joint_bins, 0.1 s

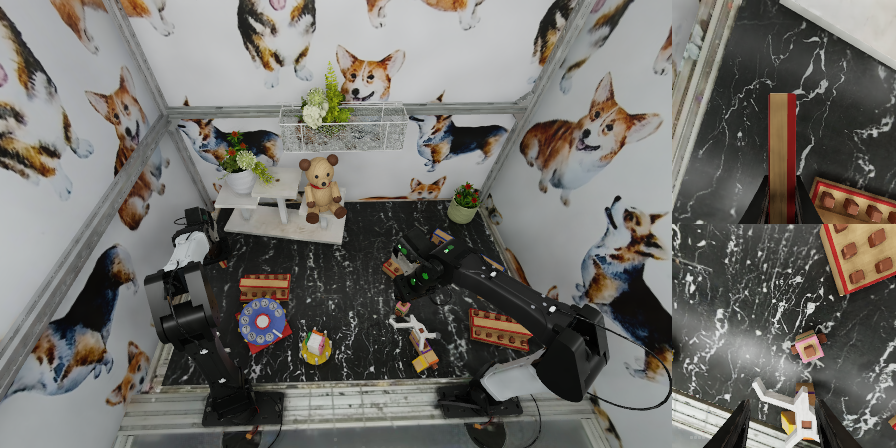R joints 34 83 70 -64 -3 17, 239 -129 156, 17 18 -97, 32 -94 -11, 47. L joints 19 107 80 -39 4 0, 422 436 102, 41 8 -91, 30 -95 6, 15. Camera -130 71 884, 65 -2 -76, -3 -100 0

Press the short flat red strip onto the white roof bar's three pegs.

127 128 131 133 127 132 133 124 122 125 126 131 126 0
